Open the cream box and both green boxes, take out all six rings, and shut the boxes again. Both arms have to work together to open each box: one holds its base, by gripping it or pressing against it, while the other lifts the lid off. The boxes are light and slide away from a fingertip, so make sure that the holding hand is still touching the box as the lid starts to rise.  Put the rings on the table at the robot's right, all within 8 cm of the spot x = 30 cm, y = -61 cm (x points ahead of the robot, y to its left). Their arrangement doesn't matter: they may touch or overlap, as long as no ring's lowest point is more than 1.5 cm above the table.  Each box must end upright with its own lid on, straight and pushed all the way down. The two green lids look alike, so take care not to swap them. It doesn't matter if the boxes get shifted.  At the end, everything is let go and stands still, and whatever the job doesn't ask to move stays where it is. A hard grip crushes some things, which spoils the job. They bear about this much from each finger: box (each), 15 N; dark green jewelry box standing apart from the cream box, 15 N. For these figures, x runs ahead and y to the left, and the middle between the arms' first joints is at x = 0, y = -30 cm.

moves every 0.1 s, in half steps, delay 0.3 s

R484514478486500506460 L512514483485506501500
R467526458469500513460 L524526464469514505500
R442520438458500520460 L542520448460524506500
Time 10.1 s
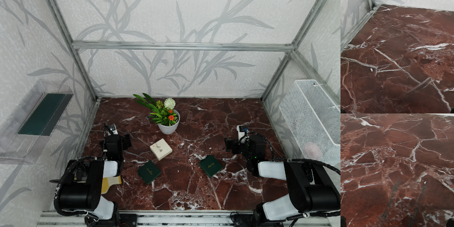C551 R589703376487548587599499516095 L431701376469543585595504532096

R421506426454498525460 L557510439455534509500
R402494420450498530460 L572506431453542510500
R395492416447498534473 L578506426449548509500
R387494414447498535490 L584508422451554509500
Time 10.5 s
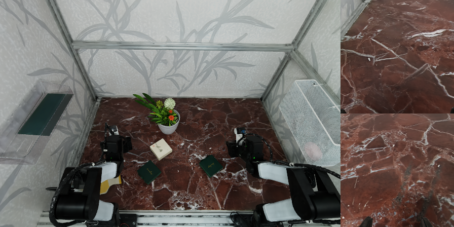C551 R581706368481560578598508518027 L436702370475553581597509524096

R387494414447498535500 L583510417451556508500
R382492416448496538500 L586512416456560507500
R378484421450496539500 L587508419461562504500
R374480422449494541500 L588502421468564500500
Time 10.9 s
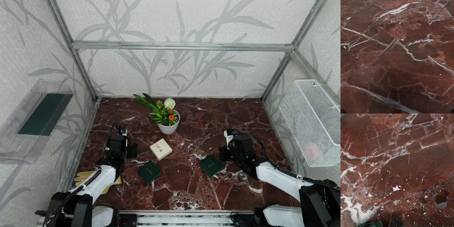C551 R562704356466572561594528519000 L449700360492567574599515497096

R369480423449494541500 L591496424473566498500
R367486422447492542500 L592494429480566496500
R364488421449490542500 L593492431485566493500
R365492423449490542500 L582494440490560491500
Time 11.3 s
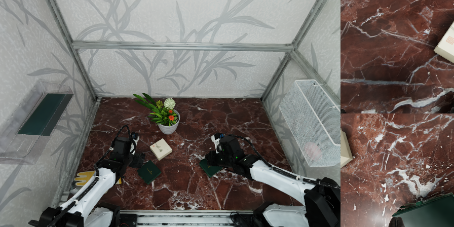C551 R542702345450576542586548516000 L462701349512578562593513465096

R361490428452488544500 L575494450495554490500
R370488440459490542500 L559500466501542490500
R380484449466490540500 L551506478505532491500
R410490461476492528500 L527524481501520496500
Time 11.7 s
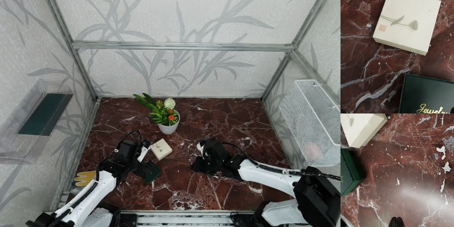C551 R523705331436575518576564505000 L474701340532580550579507439096

R434496471484492518500 L512536483496510499500
R458490487492494512500 L504528489496506501500
R470484497499496510500 L504516493
R477480501501498511500 L507502498
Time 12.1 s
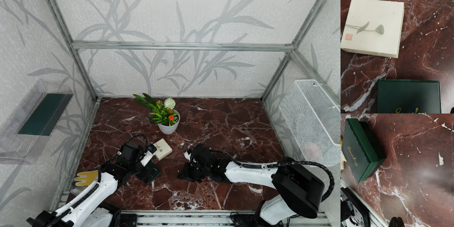C551 R511709323428569504569572497000 L479704337539580546572506431096

R479480502501496509500 L507500498
R481482500502496507500 L508502496
R484484499502496507500 L506502495
R485488500501496504500 L504504495
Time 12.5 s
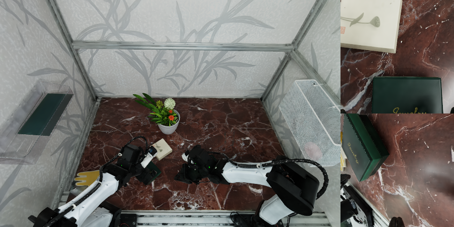C551 R509709323427568503568573496000 L479706337539580545571505430096

R492492499 L501504496
R496496501
hold
R503504499
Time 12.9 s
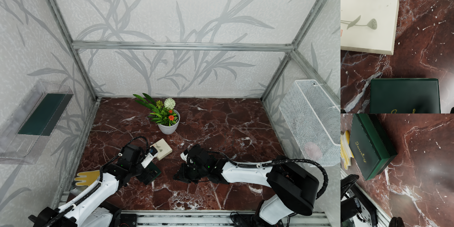C551 R507707323425566502566575497000 L480706336540580545570505429096

R503504499
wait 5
L499510497496500501500
L500522494491500503500
L497530491487500506500
L497532489487500506500
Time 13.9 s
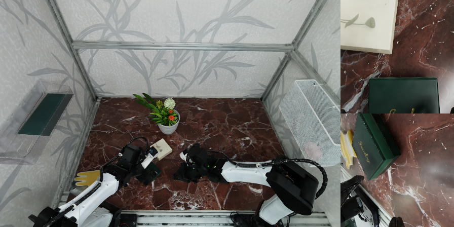C551 R507706323425566501566575498000 L480707336540580544570504429096

L495530490487498506500
L493532489487498506500
L494526494487498506500
L494520494490498505500
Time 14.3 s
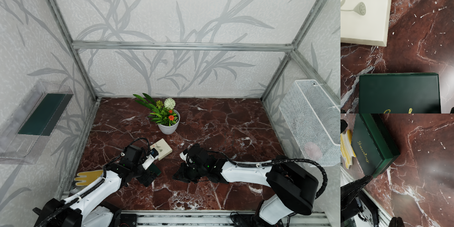C551 R507707323425566501566575498000 L480712334538585538569501428096

L499514504500498500500
L504510514510498495500
L504510514510498495500
L503508511508498496500
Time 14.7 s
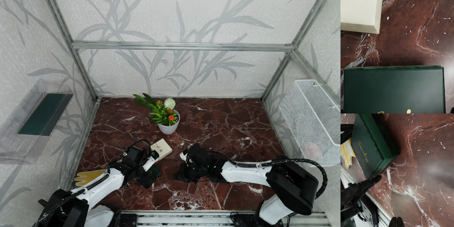C551 R507707323425566501566575498000 L479716332535588533569499428096

L505500512505498497500
L503496509
L500498506
L499498504
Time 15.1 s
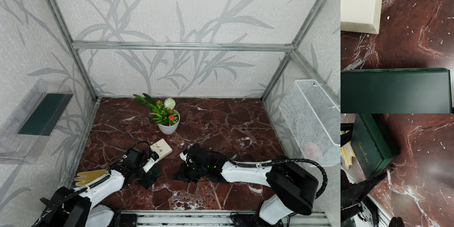C551 R507707323425566501566575498000 L479718333537586536569500428096

hold
hold
R500500500500502500508 L499500502500500500495
L499498502500500500495
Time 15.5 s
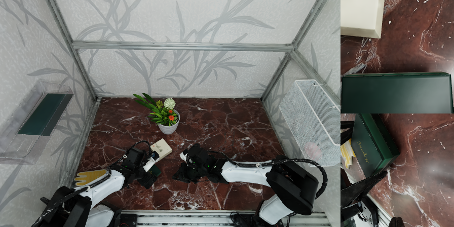C551 R507707323425566501566575498000 L480718334537585536569501428096

L499498502500500500495
L501498503500500500495
L501500503500500500495
L502500501500502500495
L504500493499512502500
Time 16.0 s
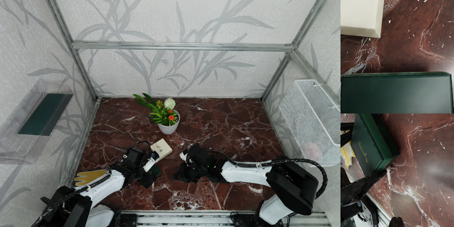C551 R507707323425566501566575498000 L480718334537586536569501428088

L507500485499524504500
L512500476498540506500
L514502469496552507500
L515502467496556505500
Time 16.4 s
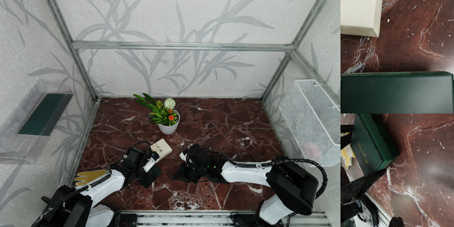C551 R507707323425566502566575497000 L480718333538586535567501426084

L513500464496556505500
L512500464497556503500
L512500464496556501500
L512500464496556499500
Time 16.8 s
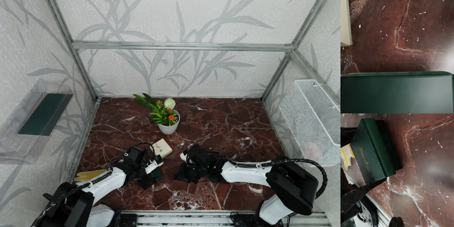C551 R507707322425566502566575497000 L483718330543587525547502412084

L512500464497556497500
R492502504503502503500 L512498462497556495500
R485508508505504506500 L513498460498556493500
R486520504503502503500 L508500469497542495500
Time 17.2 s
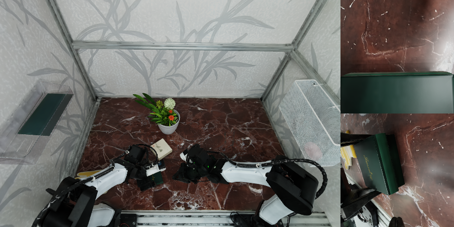C551 R507707323425566502566575497000 L485718327548587513523502403084

R492532498499502497500 L503502478495528496500
R497528497 L499502483494516498500
R498516499 L496502486494510498500
R499508502 L496500486494506500500
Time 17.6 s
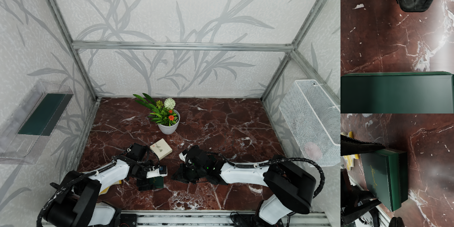C551 R505709322424565503565576498000 L487718324552585504502503400084

R501506503 L495500488494504500500
R501506503 L495502488493502502500
R502508501 L495500490
R502506501 L496500492
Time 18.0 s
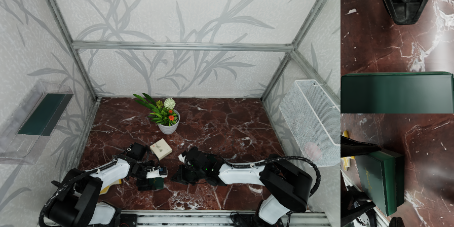C551 R505710322424565503565576497000 L487718324553585502498503400084

L499500496
hold
hold
hold
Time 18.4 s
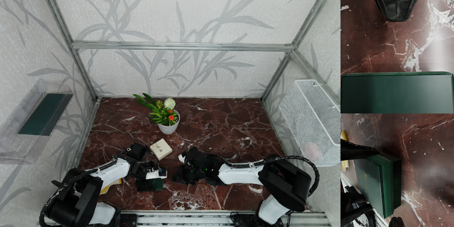C551 R505711322425566503566575497000 L486718322552585499498500400084

R491504503
R481510507501502503500
R473514506
R467512506
R462504507505500506500
R459500510504500508500
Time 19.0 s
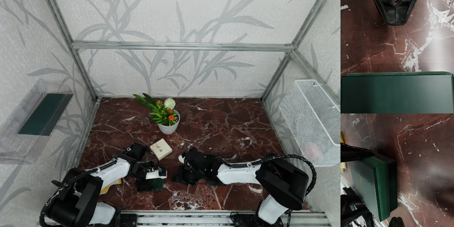C551 R505714322426567503567574495000 L486718322552585499498500400084

R458498512506500508500
R458500512504500508500
R459502510505500506500
R460502508505500506500
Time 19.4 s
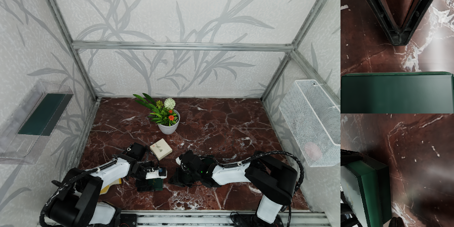C551 R501718322426567502567574495000 L486718322552585499498500400084

R464500507505500506500
R470498507503500505500
R475498507
R478500503
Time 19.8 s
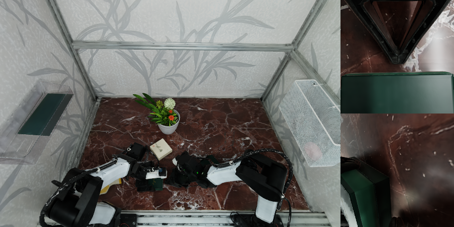C551 R497721322426567502567574496000 L486718322552585499498500400084

R483500501
R487500500
R489500501
R489500501
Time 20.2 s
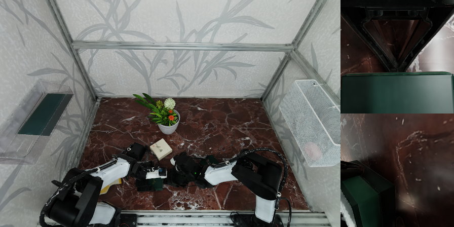C551 R495721322425566503565575496000 L486718322552585499498500400084

R489500501
R492500499
R492500499
R492500499
R492500499
R492500499
R492500499
R492500499
R492500499
R492500499
R492500499
R490500499 L501496498
R490500499 L501492498
R490500499 L501486498
R487500500 L500482500
R490500499 L502482501
R492500499 L504484501
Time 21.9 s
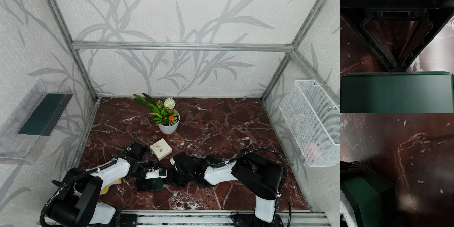C551 R495721323425566503565576496000 L486718322551586499498500400084

R494500500 L506484502
R494500500 L506484502504502495500
R494500500 L507486504504502495500
L507486504504502495500
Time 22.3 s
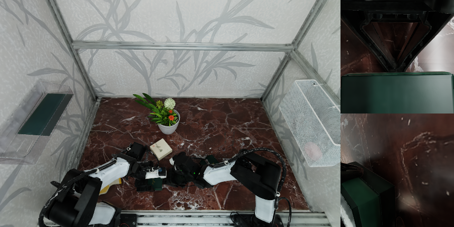C551 R494721323424565503565576496000 L485718322550586499499499400084

L508490502
L508492502
L508494502
L508496502
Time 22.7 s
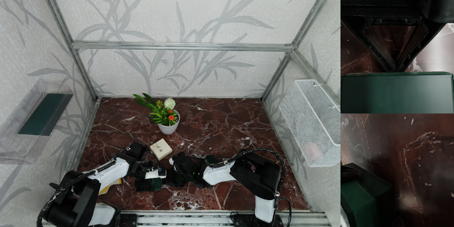C551 R493721322424565503565576496000 L485717322550587499499500400084

L508496502
L506496502
L506496502
L506498502
L505498504
L505498504
L503498503
L503498503
L503498503
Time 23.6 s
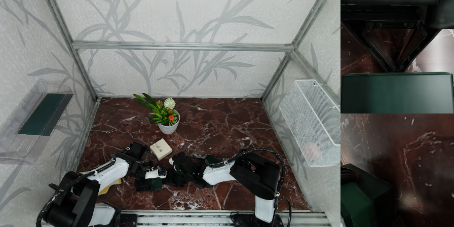C551 R493721323424565503565576496000 L485716322551586499498500400084

L503498503
L503498503
hold
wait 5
R500500500 L499498502
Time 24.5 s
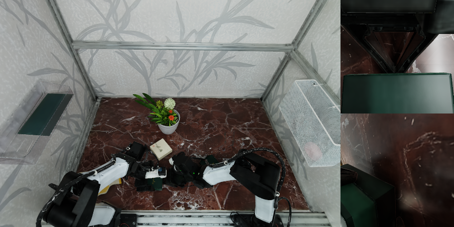C551 R493721323424565503565576496000 L486716322552586499498500400084

R502500501 L497496501
R508500501 L497494501
R513500500 L496492501
R517500499 L494490500
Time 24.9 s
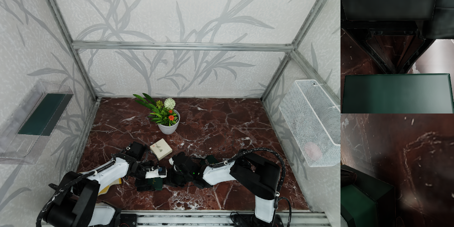C551 R493721323424565503565576496000 L486715322553585499498500400084

R519498500 L490490499500498506500
R523498499 L486490498499498508500
R528496498 L481494494498496512500
R534488498 L477496493497496516500
